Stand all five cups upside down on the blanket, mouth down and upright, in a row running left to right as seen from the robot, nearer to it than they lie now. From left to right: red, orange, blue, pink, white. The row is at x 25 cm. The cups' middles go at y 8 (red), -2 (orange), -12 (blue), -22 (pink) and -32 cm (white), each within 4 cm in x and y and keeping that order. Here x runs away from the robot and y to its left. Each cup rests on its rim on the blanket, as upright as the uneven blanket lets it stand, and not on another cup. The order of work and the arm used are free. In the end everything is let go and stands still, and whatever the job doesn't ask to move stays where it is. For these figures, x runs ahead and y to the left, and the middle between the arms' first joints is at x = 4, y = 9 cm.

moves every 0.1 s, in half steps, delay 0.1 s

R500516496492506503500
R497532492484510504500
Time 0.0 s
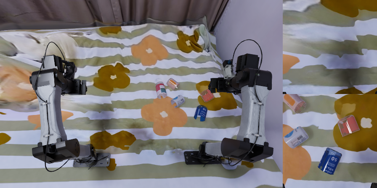C557 R600653357499588548600502499092 L423655355501589545600499500093

R496562484469522507500
R492584481459532510500
R492608477447542511500
R492620475443550512500
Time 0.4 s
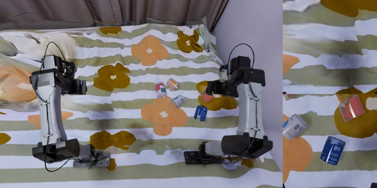C557 R599664354499595531599505490092 L423655355501589545600499500093

R494624476443550510500
R494622478446550507500
R495608490462538504500
R498596504476530500500
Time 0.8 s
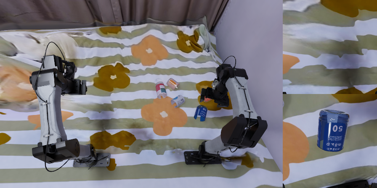C557 R598685350497600499594503466092 L423655355501589545600499500093

R499568510488518499500
R501550510494510499500
R501526508498506498500
R498512502
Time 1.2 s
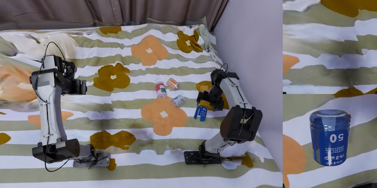C557 R598696351496600492591500458092 L423655355501589545600499500093

R498506502
R498506502
R498504502
R498504502
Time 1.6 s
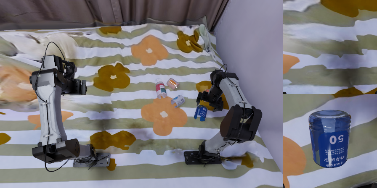C557 R598697351496600492590500457092 L423655355501589545600499500093

R498504502
R498504502
R498504502
R500504502
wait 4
R500516504
R501530506
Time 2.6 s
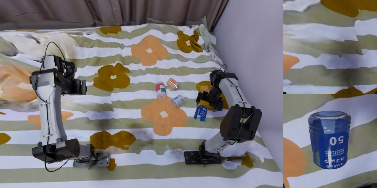C557 R598698352497600492590500456092 L423655355501589545600499500093

R503558508
R505578510496498500500
R507590507
R506592503494498501500
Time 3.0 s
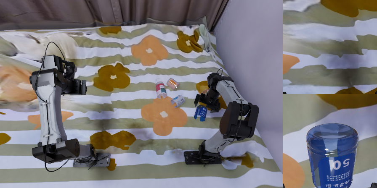C557 R599708354497600493590500456092 L423655355501589545600499500093

R506576501
R508560499
R508540499
R506528497
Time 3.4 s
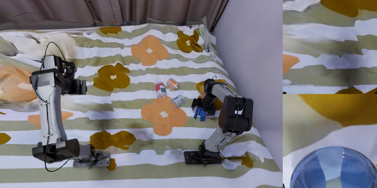C557 R599722355497600491590499456092 L423655355501589545600499500093

R506514497500498502495
R506506497500498502495
R504502500500498502492
R504500500500498502492
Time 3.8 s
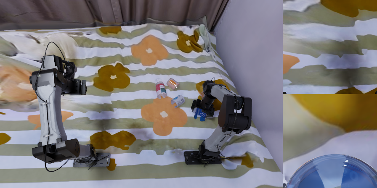C557 R599724355497600491590499457086 L423655355501589545600499500093

R504500500500498502492
R504500500500498502492
R504500500500498502492
R504500500500498502492
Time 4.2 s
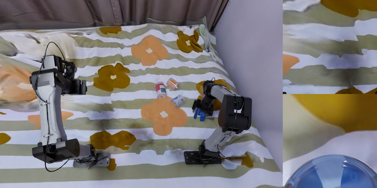C557 R599724355497600491590499457074 L423655355501589545600499500093

R504500500500500502492
R502500500500500500492
R500500500500500500492
R500500500500500500495
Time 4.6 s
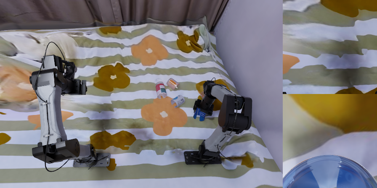C557 R599724355497600491591499458066 L423655355501589545600499500093

R500500500500500500495
R500480502500500500506
R498460502502500500500
R485426508517500490500
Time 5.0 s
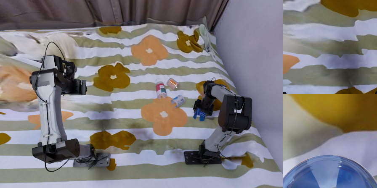C557 R599724354496599489591499458066 L423655355501589545600499500093

R474394521538500480500
R454388521563500468500
R438406506573502461500
R434442484574506459500
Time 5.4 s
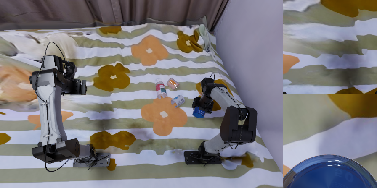C557 R593711355506599510593498462066 L423655355501589545600499500093

R442462477576512458500
R454474476579514462500
R462476478583516464500
R470478481587518467500
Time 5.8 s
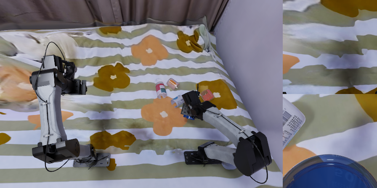C557 R578708352520585549595495469066 L423655355501589545600499500093

R472478483591518469500
R478478482596516473500
R478478480598512474500
R490490481585508482500
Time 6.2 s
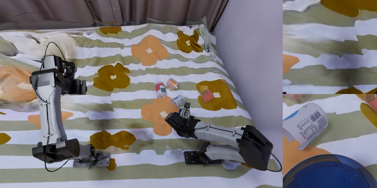C557 R568711347529554579595492470066 L423655355501589545600499500093

R494500484575504489500
R505504489554504497500
R509508493534504497500
R508502497522504500500
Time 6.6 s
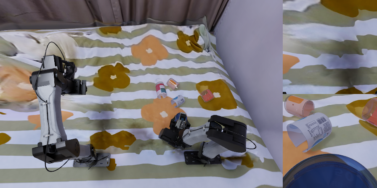C557 R566716345531525592595495469066 L423655355501589545600499500093

R506506497514502501500
R504506496506500499500
R504506496
R500508496
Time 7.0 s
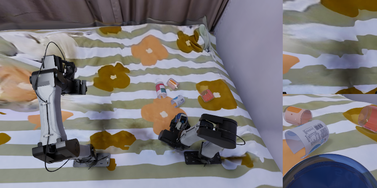C557 R567716345533517593594497467066 L423655355501589545600499500093

R500508496
R500508496
R500508496
R500508496
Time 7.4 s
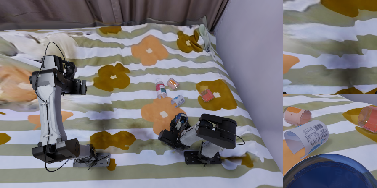C557 R567716345533516593594497467066 L423655355501589545600499500093

R500508496
R500508496
R500508496
R500508496
R500508496
R500508496498498502523
R498506496496498502523
R496500498500500504513
R492490501505500506500
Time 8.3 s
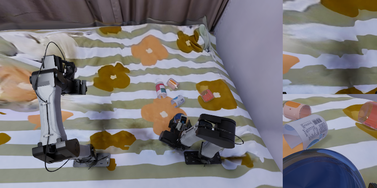C557 R568718344533520592595495468088 L423655355501589545600499500093

R490486503507500505500
R490486505508500503500
R490468505508502503500
R492452505506502499500
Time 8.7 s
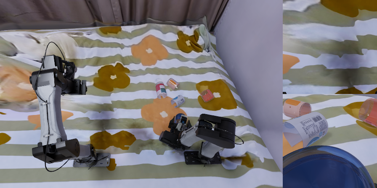C557 R568719344532521592595495468088 L423655355501589545600499500093

R487416511505504506500
R478386522505506514500
R496368541487512513500
R518364557469518507500
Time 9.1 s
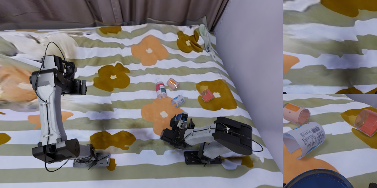C557 R569709345534524591594490467088 L423655355501589545600499500093

R540376564450512501500
R552392563438502498500
R562420562427488495500
R560436565421476498500
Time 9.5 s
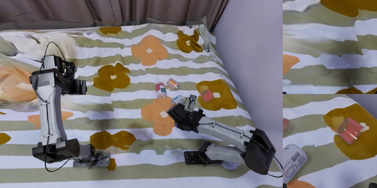C557 R579691354546548575588481457088 L423655355501589545600499500093

R559460571420464504500
R558476577423456509500
R560492581425446517500
R562498582432442523500
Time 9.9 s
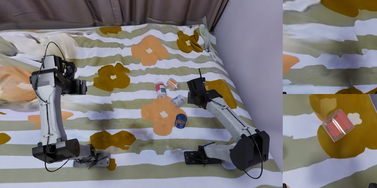C557 R594687364541578547591468474088 L423655355501589545600499500093

R566502582438438528500
R568506582445436529500
R568512580455436532500
R568518578463438532500
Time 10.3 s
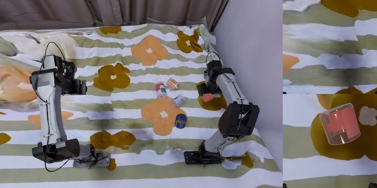C557 R608692374520597515598479506088 L423655355501589545600499500093

R555526567472448527500
R542532558480458520500
R524528542487472511500
R517520533492482505500
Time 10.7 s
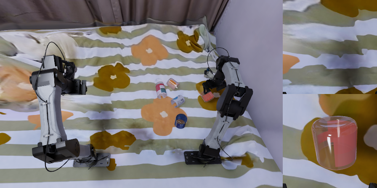C557 R617701383503600495596499529088 L423655355501589545600499500093

R514500521500490500500
R514486517506494499500
R511480513508496497500
R511480513508498497500
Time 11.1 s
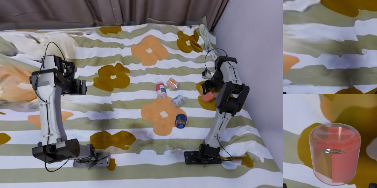C557 R617705385501600490594502535088 L423655355501589545600499500093

R513480511506500497500
R511480511506500497500
R511480511506500497500
R511482511506500497500
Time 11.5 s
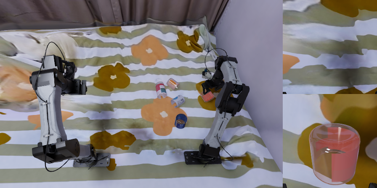C557 R617705385501600491594502535088 L423655355501589545600499500093

R511484511506500497500
R513484511506500497500
R511484511506500497500
R511484511506500497500
R511484511506500497500
R511484511506500497500
R511484511506500497500
R511486507
R510492503
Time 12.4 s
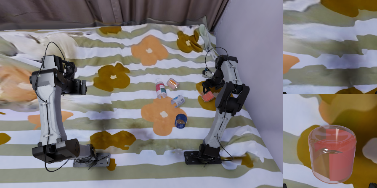C557 R617703387502600493594501535088 L423655355501589545600499500093

R508496499
R506498499
R504498500
R504498500
R504498500
R504498500
R504498500
R504498500
R502516502496500498500
R500536502492500497500
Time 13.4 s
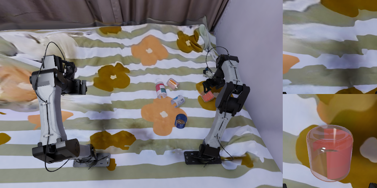C557 R618703387502600493594501535088 L423655355501589545600499500093

R498568504481500494500
R494590505475500490500
R496592504475500488500
R491578507479500488500
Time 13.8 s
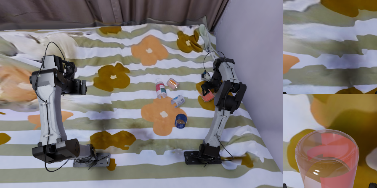C557 R619714386502598482594504535088 L423655355501589545600499500093

R491550511489500487500
R495532513495500488500
R495514511499500490495
R497506510501500494495
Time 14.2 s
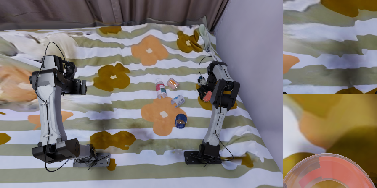C557 R618723386506596473594504535087 L423655355501589545600499500093

R495502511501500494492
R493502509502500496492
R493504507502500496492
R493504507502500496492
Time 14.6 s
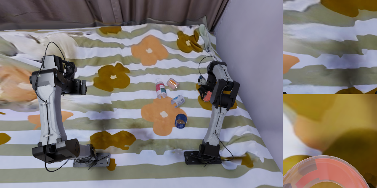C557 R619723387507596474594503535076 L423655355501589545600499500093

R490504505500500496492
R490504505500500496492
R491504507502500496492
R491506507502500496495
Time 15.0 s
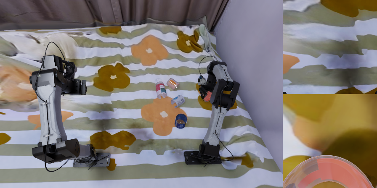C557 R619723387507596474594503534069 L423655355501589545600499500093

R490504505500500496495
R490484503502498498506
R491466507
R481434494513494511500
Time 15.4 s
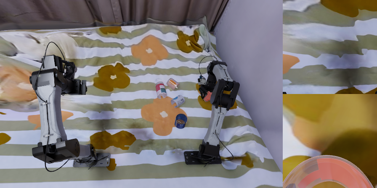C557 R619722387507596474594503534069 L423655355501589545600499500093

R475410486526492522500
R462404463542488536500
R455404448557484545500
R447426429561482550500
